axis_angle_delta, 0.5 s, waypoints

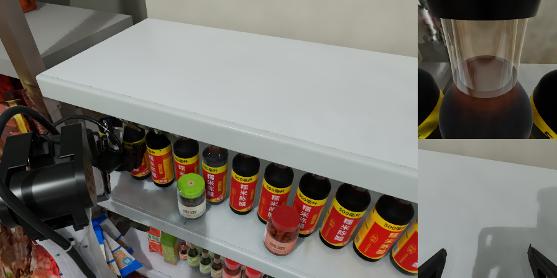R 274 -275 419, 85 -1 -52, 0 -100 1, 92. L 425 339 130, 95 -22 -21, -23 -97 0, 65. Camera -132 39 638, 76 12 -64, 16 -99 0

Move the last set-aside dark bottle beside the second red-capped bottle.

right position: 0.0 0.0 0.0; rotation: -0.79 -0.52 0.32 0.2
left position: -0.1 -0.6 0.2; rotation: -0.66 0.26 -0.70 2.2; gripper: 7.5
